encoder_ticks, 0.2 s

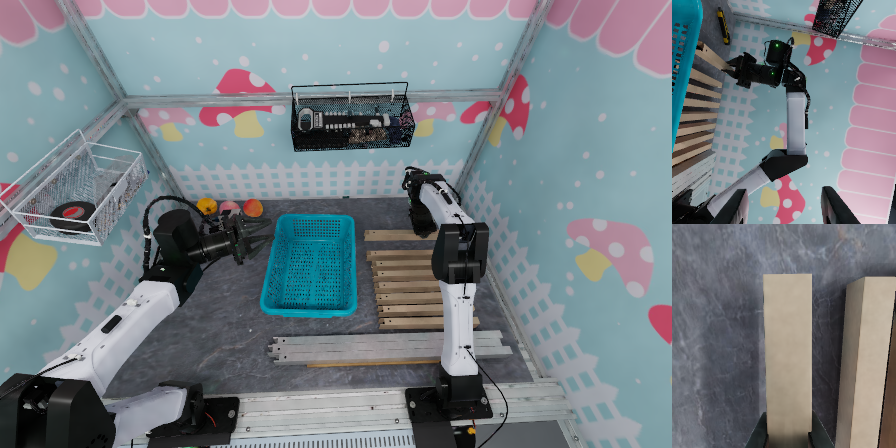R joints 0 137 127 -76 18 90, 481 -354 73, 5 -31 -95, -100 -1 -5, 19. L joints -8 70 48 14 57 -93, 324 118 303, 42 -90 -8, 20 0 98, 44. Camera -90 -22 795, 65 -3 -76, -4 -100 1
2049,3609,3488,1188,2248,3069,19,1956,2844,2596,2207,2697,987,44

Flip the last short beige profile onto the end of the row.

2045,3611,3483,1153,2267,3077,0,1956,2844,2596,2207,2697,987,44
